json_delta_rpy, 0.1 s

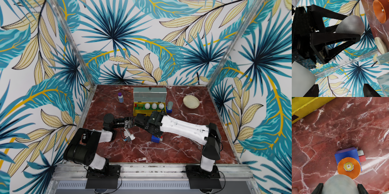R 207 -11 164, 34 -13 -93, -50 -86 -6, 44. L 243 82 202, 7 -100 4, 47 0 -88, 58. Camera -106 55 889, 62 -1 -78, 0 -100 1

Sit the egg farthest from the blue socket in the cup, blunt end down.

{"right": {"position": {"x": -0.7, "y": -1.2, "z": -2.8}, "rotation": {"roll": -0.8, "pitch": -0.7, "yaw": 0.0}, "grip": 0.44}}
